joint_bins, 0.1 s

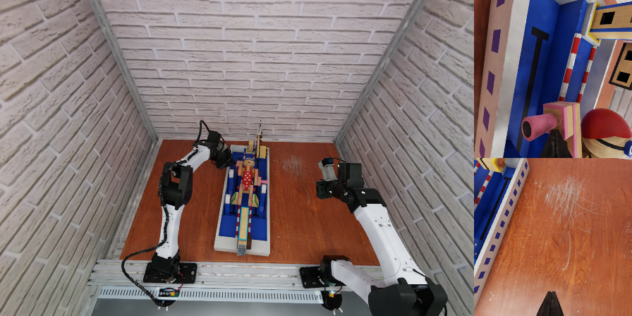R joints -4 61 57 -46 -6 -7, 296 -286 212, 63 11 -77, 17 -98 0, 0. L joints -15 131 107 -38 36 -40, 495 70 88, 20 -67 -72, 18 -69 70, 0. Camera -118 50 890, 63 1 -78, 2 -100 1

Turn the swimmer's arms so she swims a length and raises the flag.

128 128 128 128 128 128 0 130 129 123 136 135 127 0
